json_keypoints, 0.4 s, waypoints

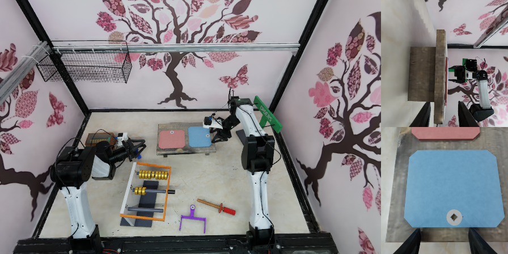R 472 -182 102, -3 59 -81, 100 4 -1, 61. L 437 169 91, 53 -85 -6, 2 -6 100, 35. Camera -124 -51 889, 64 -2 -77, -2 -100 0
{"right": {"points": [474.7, -252.8, 199.0, 431.2, -183.5, 102.3, 512.0, -180.6, 101.9]}, "left": {"points": [373.9, 271.0, 98.8, 437.8, 167.7, 118.4, 436.6, 171.0, 64.0]}}

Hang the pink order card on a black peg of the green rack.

{"right": {"points": [476.6, -250.7, 195.8, 435.5, -181.4, 98.4, 515.1, -178.6, 99.4]}, "left": {"points": [373.9, 271.1, 99.0, 437.9, 167.9, 118.4, 436.7, 171.2, 64.4]}}
